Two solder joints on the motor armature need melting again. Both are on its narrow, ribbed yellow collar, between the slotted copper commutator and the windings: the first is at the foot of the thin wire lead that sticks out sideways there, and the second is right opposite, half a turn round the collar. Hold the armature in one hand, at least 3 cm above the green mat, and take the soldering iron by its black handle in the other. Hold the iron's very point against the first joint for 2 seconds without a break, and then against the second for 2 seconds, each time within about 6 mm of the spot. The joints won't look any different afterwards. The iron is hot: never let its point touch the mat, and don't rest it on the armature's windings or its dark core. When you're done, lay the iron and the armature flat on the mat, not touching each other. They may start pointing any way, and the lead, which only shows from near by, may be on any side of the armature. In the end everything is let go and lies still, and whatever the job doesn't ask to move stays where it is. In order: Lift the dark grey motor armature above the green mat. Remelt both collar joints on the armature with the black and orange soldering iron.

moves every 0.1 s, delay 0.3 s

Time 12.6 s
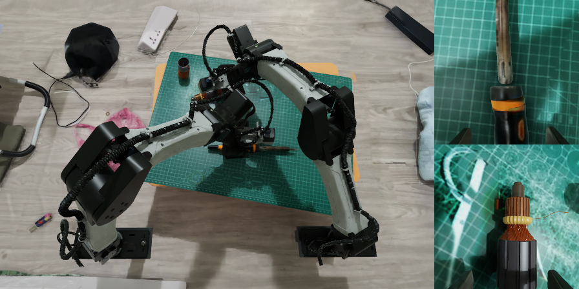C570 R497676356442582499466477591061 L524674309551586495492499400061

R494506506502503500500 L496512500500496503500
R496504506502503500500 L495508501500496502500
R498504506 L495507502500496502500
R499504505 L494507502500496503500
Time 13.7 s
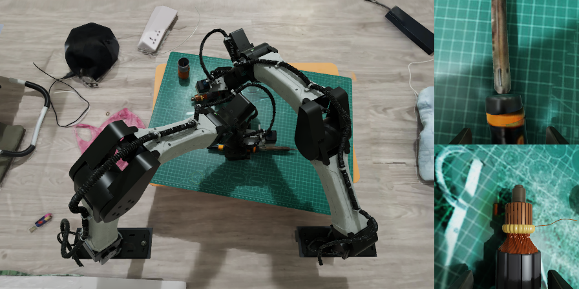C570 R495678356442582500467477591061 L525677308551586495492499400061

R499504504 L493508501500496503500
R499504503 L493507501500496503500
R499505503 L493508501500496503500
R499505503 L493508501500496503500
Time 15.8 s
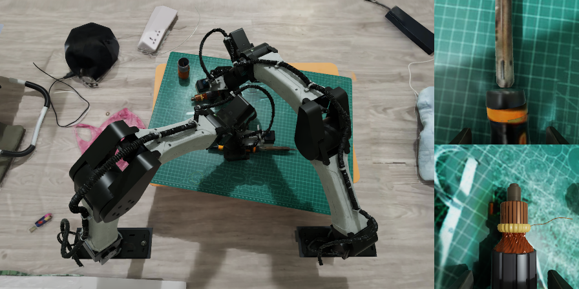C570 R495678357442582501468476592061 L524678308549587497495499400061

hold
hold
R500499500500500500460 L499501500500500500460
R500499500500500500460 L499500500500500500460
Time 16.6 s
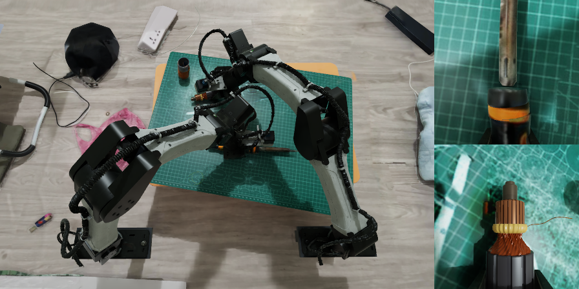C570 R495679358443582503469475592037 L523679308549587497496499400024

R501500497
R501500497
R501500497
R501500497
R501500497
R501500498
R501500497
R501500498
R501500498
R501500498
R501500498
R501500498
R500500498
R501496498 L499492499
R501491498 L498485499
R501481497 L491470497
R502471496 L484454495501501500490
R503460495 L471440492502502501490
R503449497 L462432492505502501490
R505444497505499503490 L456440493506503501490
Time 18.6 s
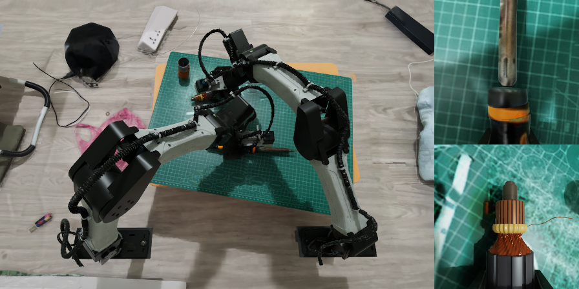C570 R495679357443582501468477592037 L521677307546588495496496400024

R507440495508498505490 L453454491504503504490
R511437491509498506490 L454466488503504505490
R507437495510498507490 L467479489502504505490
R509436492512497508490 L467477489502505504490
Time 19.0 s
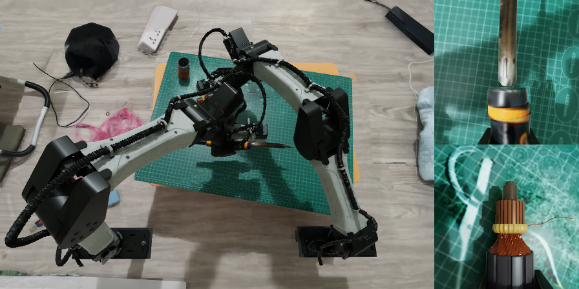C570 R498677352446584495466484593037 L511658306547588500497502400024

R514439487513496509490 L467472490503505503490
R522442479513495509490 L460467490504505503490
R513444492514496510490 L468471491504504502490
R510442496516496512490 L469472489504505502490
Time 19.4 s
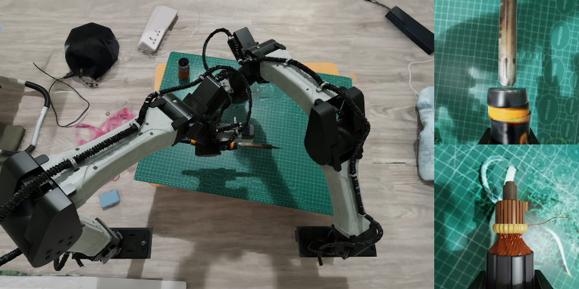C570 R504671342448585492463486592037 L500652304542591500495502400024

R510443493517495513490 L467474487503505503490
R517446481516494512490 L461470487503505504490
R512448488514495511490 L467473489503504503490
R511447490515495512490 L469472490504504502490
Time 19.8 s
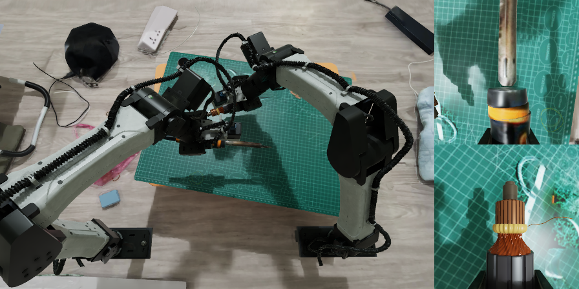C570 R511666335447585493459482590037 L492645303540592502494505400024

R512449487516494512490 L470471490504505503490
R519452477514494511490 L467466491505505503490
R513455484513495510490 L475468493505505502490
R510453484514494511490 L478467495506505502490
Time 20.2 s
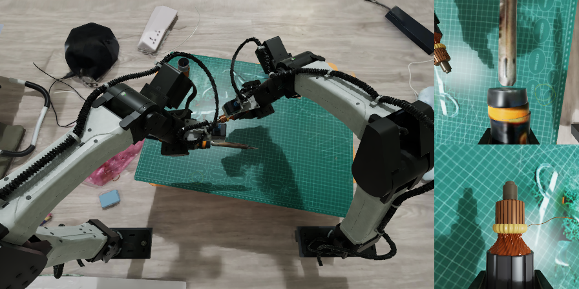C570 R518660327445583495456476587037 L482640301536593502493505400024

R510456478513494511490 L479468496506506503490
R514458468512493510490 L476467497507505504490
R509460479512495510490 L481471496506505502490
R507460478512494510490 L482471495507505503490
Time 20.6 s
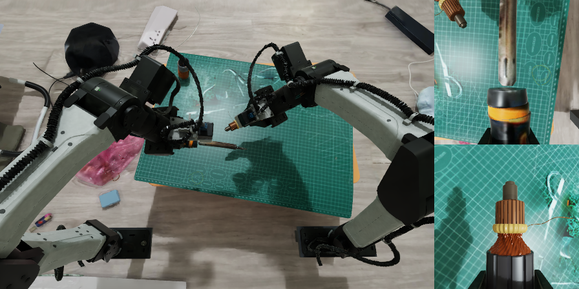C570 R522655321443582496453471584037 L477635300533594504491507401024

R507463471511494509490 L482471496507505504490
R510464462510493509490 L480468498507505504490
R507466472509495509490 L483473498507504503490
R506466472509494509490 L483474497506504503490
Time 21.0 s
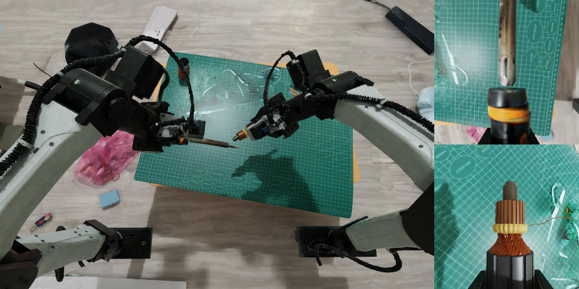C570 R526650313440580498450464579037 L472630301529595506488510401024

R508469468508494508490 L483474496506505504490
R510470463508494508490 L483471498507505504490
R509470465507495508490 L491475498506504504490
R507472470507495508490 L498482496505504504490
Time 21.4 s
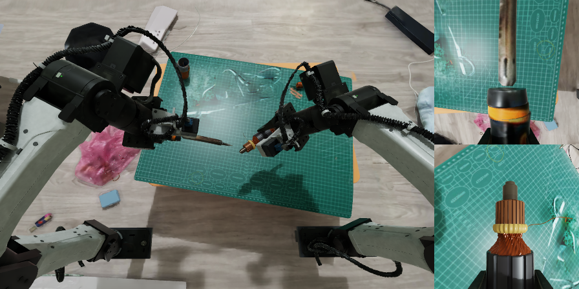C570 R530645302438578499446458573037 L468624302525596510485514402024

R503479480505497507490 L510490495503504503490
R501483488503498506490 L517496495502503502490
R499485493503499506490 L516497497
R499485495503499506490 L514499501501500499490
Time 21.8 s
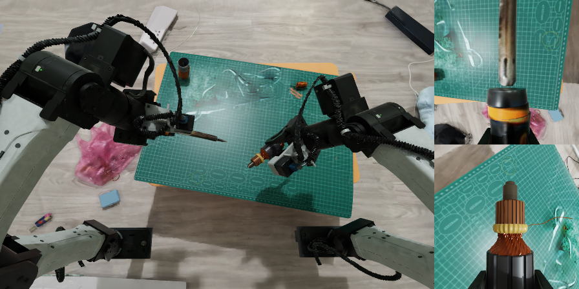C570 R533641294436577499444454569037 L468621302522597514482518403024

R498485496503499506490 L512499503501500498490
R498485497503500506490 L514498504
R498485497503500506490 L513497505
R498485497504500506490 L513498505501501497490
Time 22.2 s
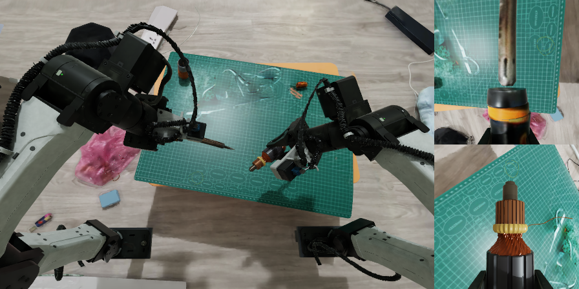C570 R533641294436577499444454569037 L471622301521597511480516403024

R498485497504500506490 L512498506501501496490
R498485497503500506490 L513498506501502495490
R498485496503500506490 L514496505501502495490
R498485496503500506490 L515496504501503494490
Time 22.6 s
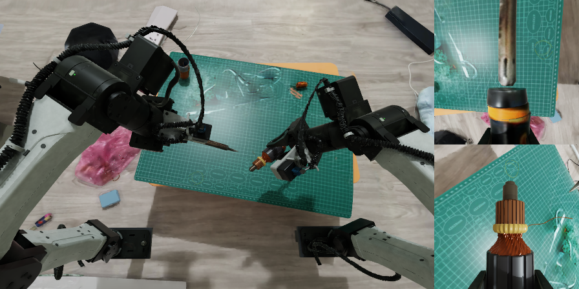C570 R533641294436577499444454569037 L474624301521597509479514403024

R498485497504500506490 L515497503501503494490
R498485497504500506490 L514495503501503493490
R498485497503500506490 L513494502501503494490
R498485496503500506490 L512495501500502494490
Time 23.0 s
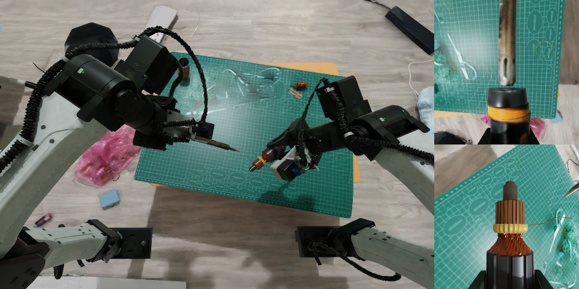C570 R533641294436577499444454569037 L475625302521597509479514403024

R498485496503500506490 L511495501500502495490
R498485497504500506490 L511494501501502495490
R498485497504500506490 L510494501501502495490
R498485497503500506490 L510494501501502495490
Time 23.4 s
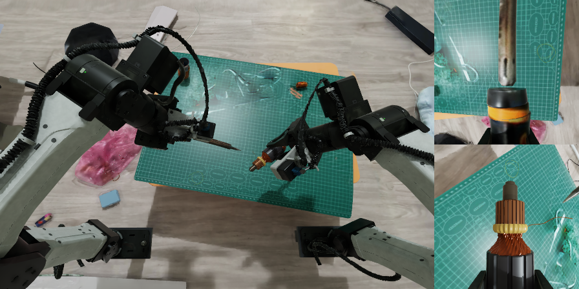C570 R533641294436577499444454569037 L475625302522597509479514403024

R498485496503500506490 L510494501501502495490
R498485496503500506490 L510494501501502495490
R498485496503500506490 L510494501501502495490
R498485497503500506490 L510494501501502495490
R498485497503500506490 L510494501501502495490
R498485497504500506490 L509494501501502495490
R498485497504500506490 L506494502501501496490
R498485497504500506490 L504495502501501497490
R498485496503500506490 L503495502
R498485496503500506490 L502496502
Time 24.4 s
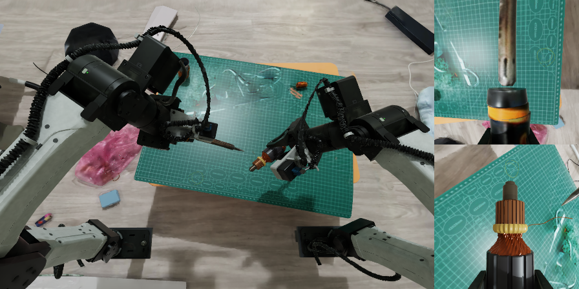C570 R533641294436577499444454569037 L477625301524597509478514403024

R499486496503500505490 L502496502
R499488497502500505490 L502496502
R499489497502500504490 L501496502
R499489498502500504490 L501496502
